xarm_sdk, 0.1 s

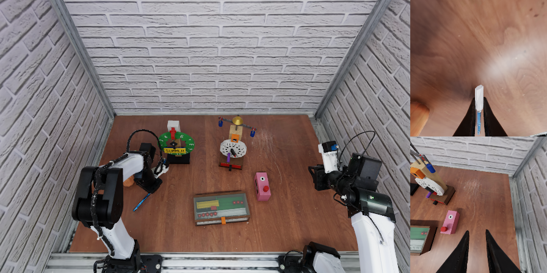R 266 -326 245, 76 11 -64, 17 -99 3, 28. L 290 282 20, 0 -2 -100, -56 -83 1, 11. Camera -108 50 896, 62 0 -79, 0 -100 0
right.set_servo_cartesian([265.7, -326.4, 245.0, 177.4, -50.5, 11.6])
right.set_gripper_position(252)
left.set_servo_cartesian([289.6, 282.4, 20.2, 179.2, -0.4, -33.9])
left.set_gripper_position(103)

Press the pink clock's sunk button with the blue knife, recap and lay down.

right.set_servo_cartesian([268.4, -320.8, 240.8, 179.6, -51.0, 12.0])
right.set_gripper_position(253)
left.set_servo_cartesian([292.9, 284.8, 14.5, 180.0, -1.0, -34.1])
left.set_gripper_position(0)
